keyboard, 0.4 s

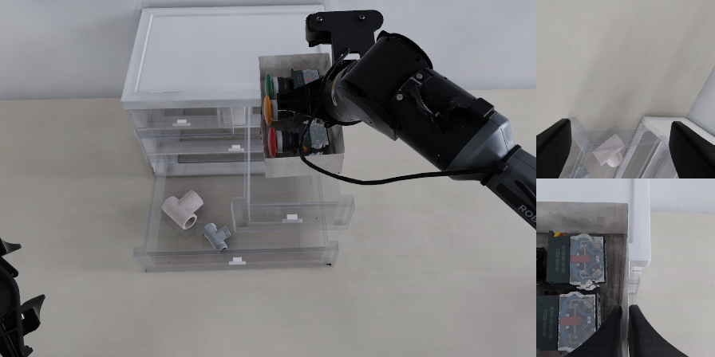R 90 402 398, -2 76 65, 100 -2 5, 3. L -321 507 189, -10 79 60, -38 -59 71, 67. Camera 697, 0 83 56, 100 0 0

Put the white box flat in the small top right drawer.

R> a8 s2 i1 x1
